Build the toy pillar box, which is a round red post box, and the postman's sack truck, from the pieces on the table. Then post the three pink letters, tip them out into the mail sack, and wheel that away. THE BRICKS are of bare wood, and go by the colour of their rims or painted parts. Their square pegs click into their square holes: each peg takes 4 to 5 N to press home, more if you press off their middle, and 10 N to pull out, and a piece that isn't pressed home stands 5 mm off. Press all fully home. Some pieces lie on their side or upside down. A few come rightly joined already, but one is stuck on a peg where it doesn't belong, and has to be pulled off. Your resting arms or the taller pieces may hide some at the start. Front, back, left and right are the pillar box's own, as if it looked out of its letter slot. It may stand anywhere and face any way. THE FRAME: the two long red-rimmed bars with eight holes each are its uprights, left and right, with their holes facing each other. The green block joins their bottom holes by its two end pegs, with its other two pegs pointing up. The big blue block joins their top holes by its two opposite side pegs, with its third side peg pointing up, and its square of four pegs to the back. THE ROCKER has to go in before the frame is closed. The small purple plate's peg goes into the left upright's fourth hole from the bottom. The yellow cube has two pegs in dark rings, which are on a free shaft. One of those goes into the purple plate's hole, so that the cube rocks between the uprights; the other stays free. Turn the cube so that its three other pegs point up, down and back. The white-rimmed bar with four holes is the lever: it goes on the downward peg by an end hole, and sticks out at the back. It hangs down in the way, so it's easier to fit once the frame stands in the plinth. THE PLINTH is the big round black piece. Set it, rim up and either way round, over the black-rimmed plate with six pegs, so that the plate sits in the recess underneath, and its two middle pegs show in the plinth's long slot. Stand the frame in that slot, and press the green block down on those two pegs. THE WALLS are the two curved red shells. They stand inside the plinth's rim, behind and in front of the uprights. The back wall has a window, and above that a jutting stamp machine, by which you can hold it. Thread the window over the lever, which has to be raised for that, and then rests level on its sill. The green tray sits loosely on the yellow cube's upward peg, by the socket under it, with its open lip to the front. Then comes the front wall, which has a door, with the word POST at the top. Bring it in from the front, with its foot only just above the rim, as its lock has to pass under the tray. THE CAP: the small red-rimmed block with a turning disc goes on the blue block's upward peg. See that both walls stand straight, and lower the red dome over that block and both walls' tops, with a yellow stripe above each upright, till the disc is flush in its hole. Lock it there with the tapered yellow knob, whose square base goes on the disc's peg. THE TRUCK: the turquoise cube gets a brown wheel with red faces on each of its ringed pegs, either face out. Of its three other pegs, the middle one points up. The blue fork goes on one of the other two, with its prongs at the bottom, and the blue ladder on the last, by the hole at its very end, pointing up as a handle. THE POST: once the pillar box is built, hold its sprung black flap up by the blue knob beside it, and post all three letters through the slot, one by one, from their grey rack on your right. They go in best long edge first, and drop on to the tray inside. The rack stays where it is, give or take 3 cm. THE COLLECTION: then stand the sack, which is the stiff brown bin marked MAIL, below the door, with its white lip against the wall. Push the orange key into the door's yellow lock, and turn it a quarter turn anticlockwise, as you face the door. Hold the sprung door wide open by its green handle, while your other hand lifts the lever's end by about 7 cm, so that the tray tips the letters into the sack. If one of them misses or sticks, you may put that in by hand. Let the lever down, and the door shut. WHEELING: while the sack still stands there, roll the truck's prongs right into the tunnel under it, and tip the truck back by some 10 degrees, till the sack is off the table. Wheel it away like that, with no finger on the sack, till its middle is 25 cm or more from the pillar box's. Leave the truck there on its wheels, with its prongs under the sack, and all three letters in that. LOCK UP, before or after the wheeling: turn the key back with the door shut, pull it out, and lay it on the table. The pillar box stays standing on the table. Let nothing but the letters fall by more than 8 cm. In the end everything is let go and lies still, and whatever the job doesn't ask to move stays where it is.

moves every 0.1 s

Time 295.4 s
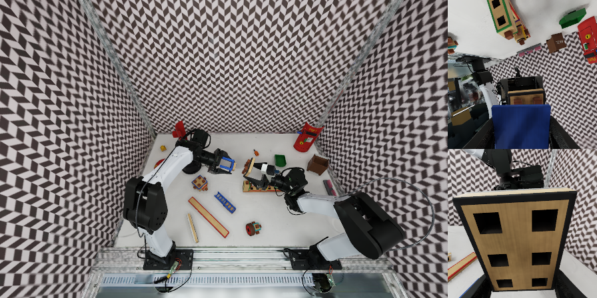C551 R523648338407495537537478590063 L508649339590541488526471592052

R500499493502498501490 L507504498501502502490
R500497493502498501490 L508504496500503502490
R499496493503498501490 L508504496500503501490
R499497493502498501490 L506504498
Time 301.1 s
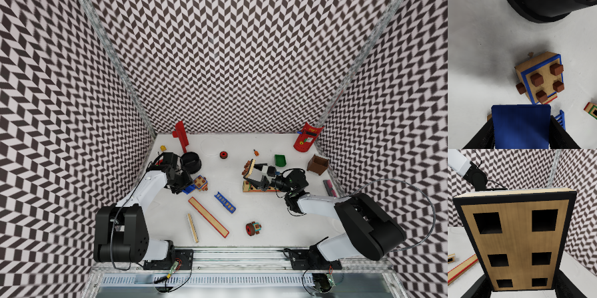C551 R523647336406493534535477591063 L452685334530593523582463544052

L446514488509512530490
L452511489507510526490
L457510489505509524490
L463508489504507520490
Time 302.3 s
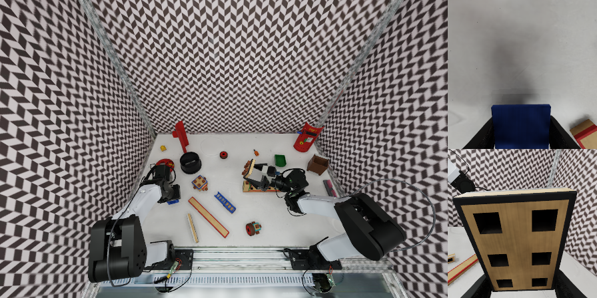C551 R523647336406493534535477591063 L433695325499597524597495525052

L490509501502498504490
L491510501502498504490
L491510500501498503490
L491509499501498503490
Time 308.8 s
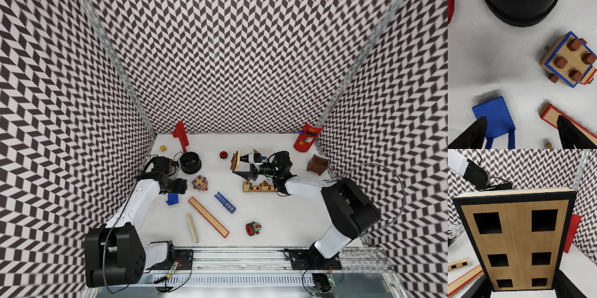C551 R509645342401498511511483598063 L443681332517593531598485489077

R487509502495494498490 L550475517508537485507
R488508502495494498490 L552473515509538485500
R489507502496495498490 L552471512510538485505
R489505501497495498490 L552470510511538485500
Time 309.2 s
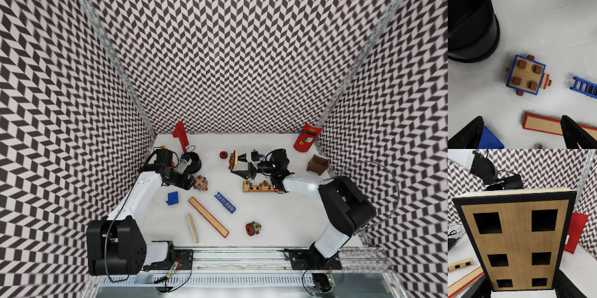C551 R507646342400500507507486599063 L455673337538587531587478456083

R490507501497496499490 L552468508513538484506
R490507501497496499490 L552467507514537484500
R492508501497497499490 L551466505515536483500
R493506501498497499490 L550464503516536483500
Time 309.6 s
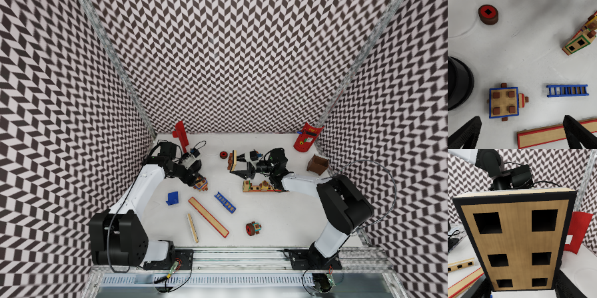C551 R506646342400500505504487599063 L468664341557577528566478428088

R494505501498498499490 L548462501517535482500
R494505501 L548461499518535481500
R494505501 L545461497517533481500
R494505501 L543462495517531481500
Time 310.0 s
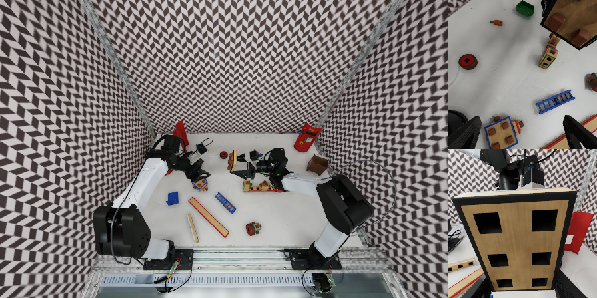C551 R506646342400500504504487599063 L479654343574564521539486409088

R494504501 L538465494516528482500
R494504502 L534467493514525483500
R494504501 L529471493512522485500
R494504501 L526473493511520486500
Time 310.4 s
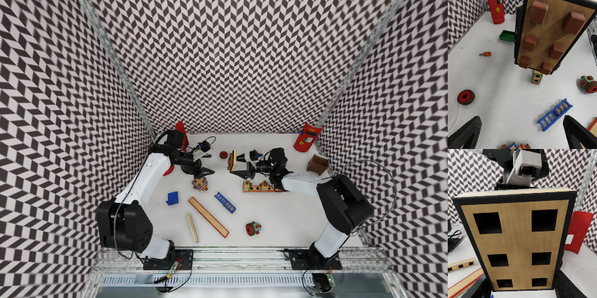C551 R506646342400500504504488599063 L485646343583554515520496402088

R494504501 L523477493509517487500
R494504501 L522479493508515487500
R494504501 L520482493506514488500
R495504501 L519482494506513489500
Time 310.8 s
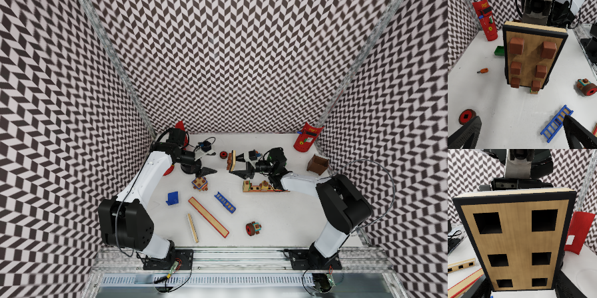C551 R505646342400500504503488599063 L489641341588546510509504400088

R497505501 L517483496506511490500
R499503501 L515485495504510491500
L516489495503509492500
L518491497502508492500
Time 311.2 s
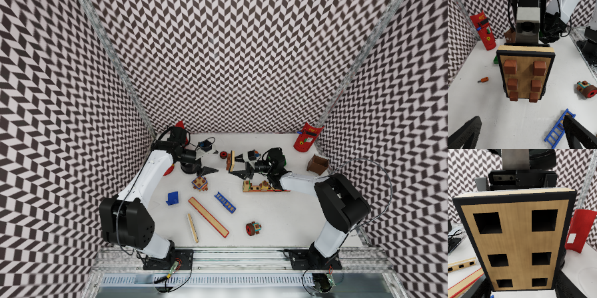C551 R504648343400501503503489599063 L492638341591542507503510400088

L519494497501507493500
L518496498500506494500
L516499498499505495500
L515501498498504495500
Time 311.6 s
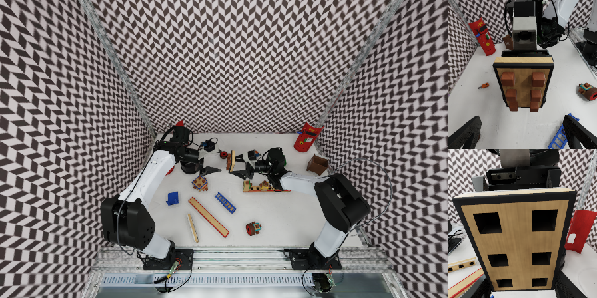C551 R504647343400501503503489599063 L495637341591540506500513401088

L514502498497504495500
L513502497497504496500
L511500497498504496500
L510501497497504496500
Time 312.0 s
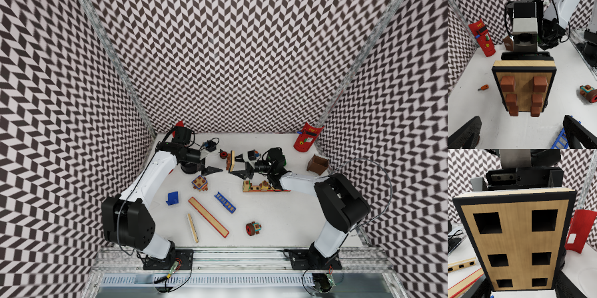C551 R504647343400501503503489599063 L497638341592539505500513401088

L508501497497503496500
L508501496497504497500
L508501496497504497500
L508500496498504497500
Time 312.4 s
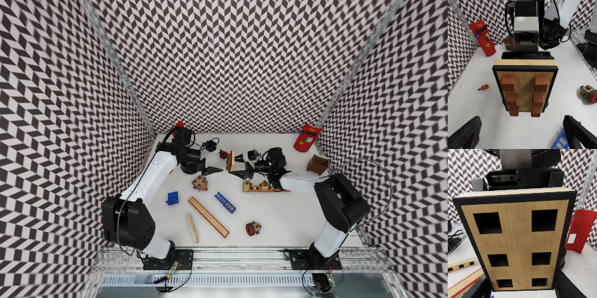C551 R504647343400501503503489599063 L497638341592539506501512401088

L508500496498504497500
L508500496498504497500
L508500496498504497500
L508500496498504497500
L507500497498504497500
L504500498498502497500
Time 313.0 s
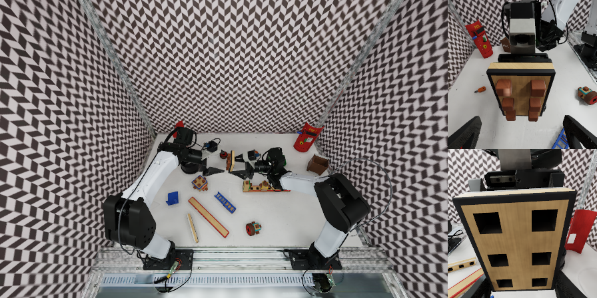C551 R504647343400501503503489599063 L498639341592538503499511401088

L502499499
L501497499
L501498499
L501498499
